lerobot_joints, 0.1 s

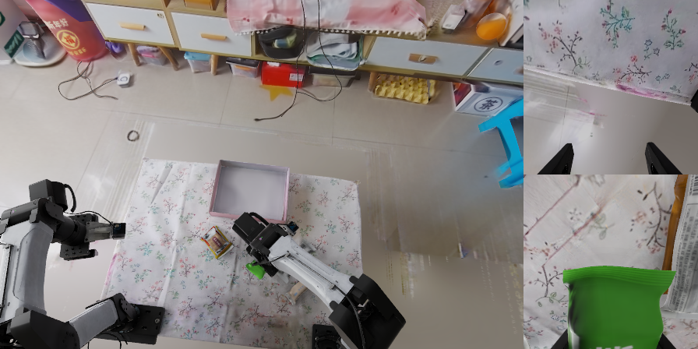R joints 52 103 68 -55 0 91, 195 -63 44, 0 0 -100, -63 -77 0, 54. L joints 29 76 59 -74 0 105, 180 410 124, -1 0 -100, -97 -24 0, 62. Camera 70 -48 920, 41 3 -91, 10 -99 2
{"right_j1.pos": 51.6, "right_j2.pos": 103.2, "right_j3.pos": 68.0, "right_j4.pos": -54.9, "right_j5.pos": -0.1, "right_j6.pos": 90.6, "right_grip.pos": 57, "left_j1.pos": 28.9, "left_j2.pos": 75.8, "left_j3.pos": 59.3, "left_j4.pos": -73.8, "left_j5.pos": -0.2, "left_j6.pos": 104.6, "left_grip.pos": 66}

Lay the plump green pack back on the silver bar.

{"right_j1.pos": 47.3, "right_j2.pos": 95.9, "right_j3.pos": 66.1, "right_j4.pos": -62.0, "right_j5.pos": 0.3, "right_j6.pos": 84.9, "right_grip.pos": 55, "left_j1.pos": 28.9, "left_j2.pos": 75.8, "left_j3.pos": 59.3, "left_j4.pos": -73.8, "left_j5.pos": -0.2, "left_j6.pos": 104.6, "left_grip.pos": 67}
